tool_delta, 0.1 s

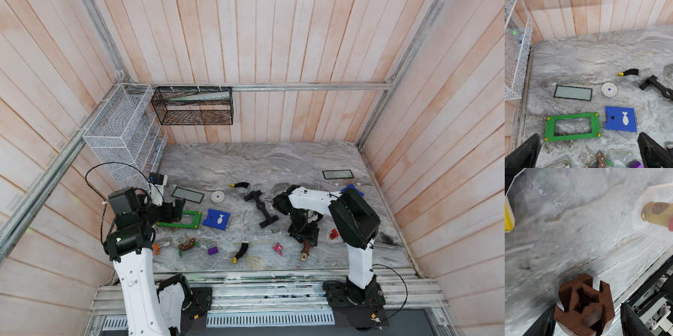R 222 852 304, 39 85 -36, 75 -52 -41, 59. L -276 605 359, 12 58 81, 99 1 -16, 92. Camera 880, 0 78 63, 100 0 0

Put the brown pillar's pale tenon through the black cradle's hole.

R500500500500500500497 L500500500
